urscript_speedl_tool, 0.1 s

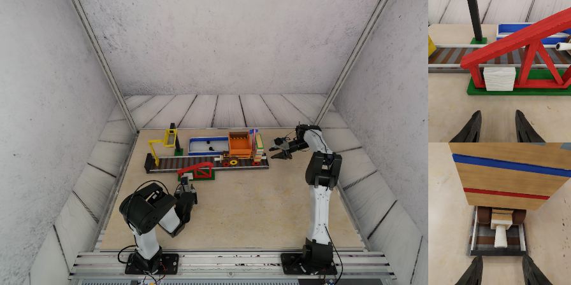R 303 802 618, -80 59 6, -5 -17 98, 43. L -139 836 444, -3 34 94, 100 0 4, 39. Camera 880, -1 75 66, 100 1 0

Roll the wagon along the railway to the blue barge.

halt
